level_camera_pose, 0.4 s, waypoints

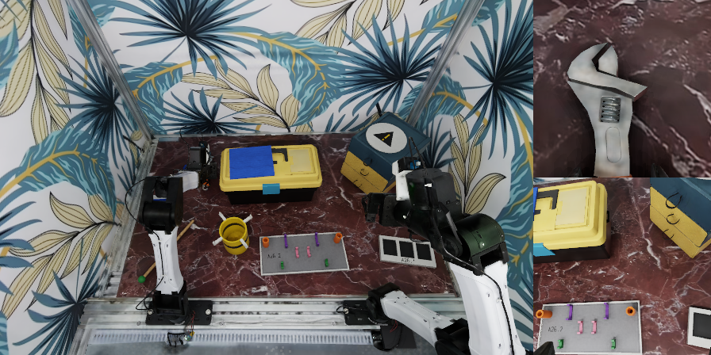R 268 604 333, -13 72 68, 99 14 4, 94. L -266 961 703, 0 71 70, 100 0 -1, 39. Camera 974, -2 83 56, 100 2 0
R567651333487572568599514504094 L433740426500571570600500499039

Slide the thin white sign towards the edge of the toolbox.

R549657345485569571593486534094 L432731414501575566600501498040
